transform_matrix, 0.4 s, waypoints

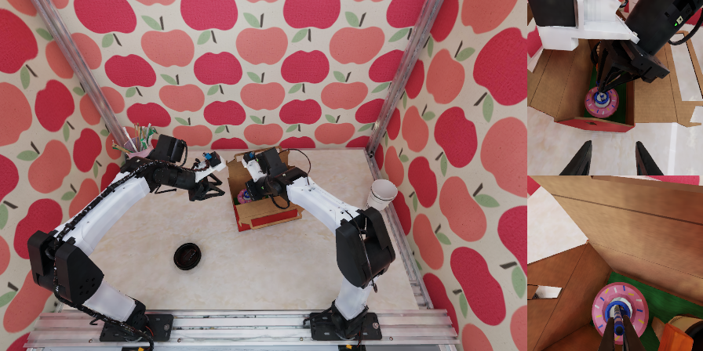R 383 -27 178, 44 52 -73, 60 -78 -19, 6. L 333 63 250, 22 -74 -64, -96 -28 0, 37. Camera -139 -82 861, 65 1 -76, -1 -100 -2
right matrix: 0.670 0.598 0.440 0.383 0.353 -0.777 0.521 -0.027 0.654 -0.194 -0.732 0.178; gripper: 0.006
left matrix: 0.180 -0.960 0.215 0.333 -0.613 -0.281 -0.739 0.063 0.770 0.001 -0.638 0.250; gripper: 0.037

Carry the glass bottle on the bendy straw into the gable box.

right matrix: 0.668 0.602 0.438 0.387 0.358 -0.775 0.520 -0.025 0.653 -0.191 -0.733 0.161; gripper: 0.000
left matrix: 0.178 -0.960 0.216 0.332 -0.612 -0.279 -0.740 0.063 0.771 0.000 -0.637 0.250; gripper: 0.036
